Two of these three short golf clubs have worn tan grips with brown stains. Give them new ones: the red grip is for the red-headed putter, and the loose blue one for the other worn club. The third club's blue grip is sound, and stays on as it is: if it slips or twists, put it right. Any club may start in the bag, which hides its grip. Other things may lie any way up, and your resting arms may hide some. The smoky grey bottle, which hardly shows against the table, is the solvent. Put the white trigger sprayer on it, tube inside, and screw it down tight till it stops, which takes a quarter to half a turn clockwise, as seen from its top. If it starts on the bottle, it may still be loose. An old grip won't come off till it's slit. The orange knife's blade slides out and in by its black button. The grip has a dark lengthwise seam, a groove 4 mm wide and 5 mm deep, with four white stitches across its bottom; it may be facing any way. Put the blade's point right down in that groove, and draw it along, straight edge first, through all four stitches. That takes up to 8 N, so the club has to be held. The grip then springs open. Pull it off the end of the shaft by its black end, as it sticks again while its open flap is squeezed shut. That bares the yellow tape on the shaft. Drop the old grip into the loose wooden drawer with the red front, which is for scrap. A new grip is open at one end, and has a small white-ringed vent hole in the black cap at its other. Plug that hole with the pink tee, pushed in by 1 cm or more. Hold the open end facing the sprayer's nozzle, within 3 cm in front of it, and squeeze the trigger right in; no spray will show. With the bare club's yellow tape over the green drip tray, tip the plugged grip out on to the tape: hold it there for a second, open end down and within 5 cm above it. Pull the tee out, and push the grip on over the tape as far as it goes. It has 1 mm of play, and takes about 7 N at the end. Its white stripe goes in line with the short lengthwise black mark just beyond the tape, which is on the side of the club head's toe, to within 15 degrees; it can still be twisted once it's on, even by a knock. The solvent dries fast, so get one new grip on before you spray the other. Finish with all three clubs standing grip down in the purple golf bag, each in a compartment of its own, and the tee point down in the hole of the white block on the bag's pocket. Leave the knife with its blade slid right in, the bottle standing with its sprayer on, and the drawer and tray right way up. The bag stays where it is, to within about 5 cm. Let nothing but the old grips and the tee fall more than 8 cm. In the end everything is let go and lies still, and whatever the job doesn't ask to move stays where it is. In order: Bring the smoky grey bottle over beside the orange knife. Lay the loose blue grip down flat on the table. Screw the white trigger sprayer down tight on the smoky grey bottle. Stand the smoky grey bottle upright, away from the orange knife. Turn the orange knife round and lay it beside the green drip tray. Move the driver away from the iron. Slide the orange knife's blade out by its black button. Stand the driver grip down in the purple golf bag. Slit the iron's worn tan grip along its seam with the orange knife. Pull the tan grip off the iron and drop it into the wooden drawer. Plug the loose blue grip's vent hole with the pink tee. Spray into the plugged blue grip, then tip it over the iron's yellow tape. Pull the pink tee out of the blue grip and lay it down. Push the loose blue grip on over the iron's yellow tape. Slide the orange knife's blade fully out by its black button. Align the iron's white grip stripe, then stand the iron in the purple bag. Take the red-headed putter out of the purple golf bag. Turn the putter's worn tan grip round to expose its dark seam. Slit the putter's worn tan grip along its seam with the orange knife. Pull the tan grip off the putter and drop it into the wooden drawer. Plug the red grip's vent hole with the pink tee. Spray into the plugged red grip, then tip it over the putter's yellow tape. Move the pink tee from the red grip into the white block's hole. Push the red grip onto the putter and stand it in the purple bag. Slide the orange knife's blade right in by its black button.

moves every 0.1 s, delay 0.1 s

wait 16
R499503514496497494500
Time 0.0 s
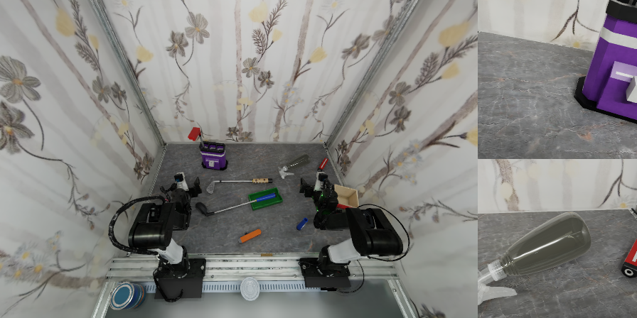C551 R596692377504521598600499496097 L435697377494523597599487510098

R498506528491495488500
R496508539488492482500
R495513539485490480500
R494520534482488478500
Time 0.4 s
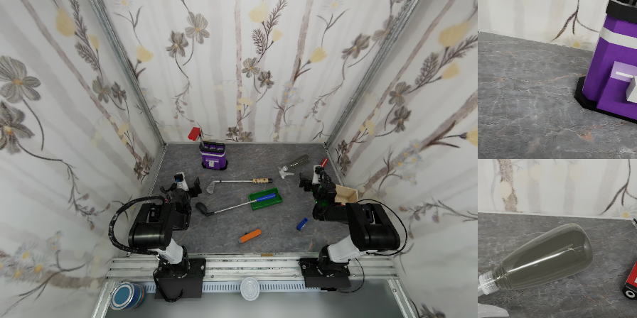C551 R595690389502525597599486501097 L435697377494523597599487510098

R494524531481487478500
R493523529481486478500
R494522527481485479500
R494521524481484479500
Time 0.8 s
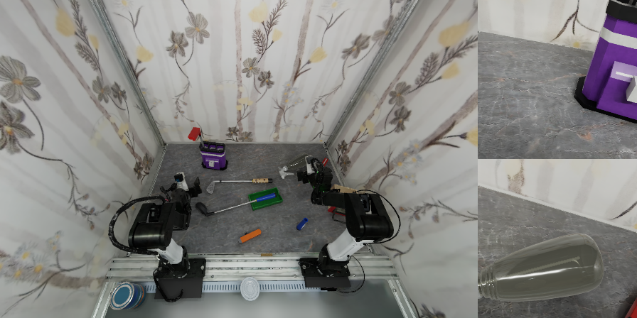C551 R593693401498538592593467515097 L435697377494523597599487510098

R494520522481483480500
R494520519481482481500
R494521517481481481500
R494520514481481481500
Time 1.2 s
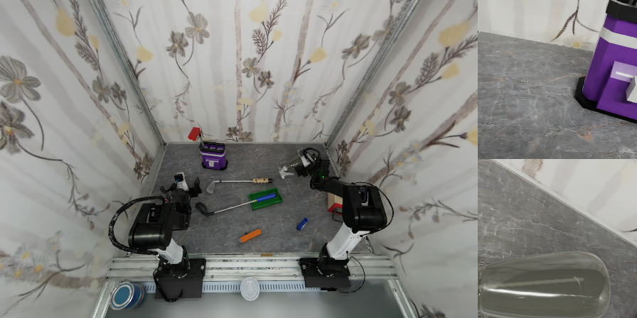C551 R592694410494551586582453534097 L435697377494523597599487510098

R494520512482481481500
R495518507483482483500 L515500504500505500460
R495518503484483485500 L530500509500511501460
R495517500485485487500 L540500512500515501471
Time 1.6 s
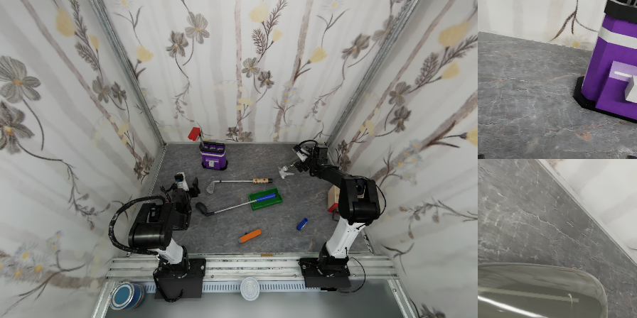C551 R591695417491562578565445551097 L438697377497523597599487506059

R496516500486486488500 L544498514501517501491
R496516500487486488500 L546496513502517502495
R496515499488486488500 L547496511502517502500
R496514498488486488500 L548496509502518502500
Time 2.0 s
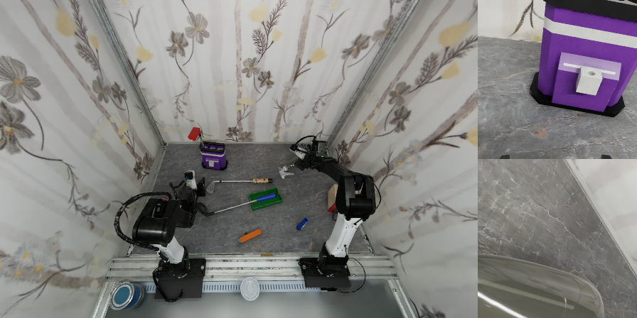C551 R591696419491570571552442563097 L452698380513524596599487490050

R497513498488486488500 L548496507503518502500
R498512498488486487500 L548497506503518502500
R499512497488486487500 L549497503503518502500
R499513495487487487500 L550494502504518502500
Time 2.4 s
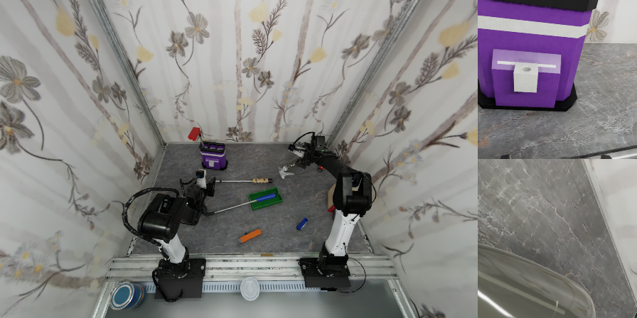C551 R591696421491575565536441572097 L466699381530524592595487473050

R498514494487487487500 L550492501505518501500
R498514493487486487500 L550493499505518501500
R497514491487486487500 L549495497504518501500
R497514491487486488500 L550494495505518501500
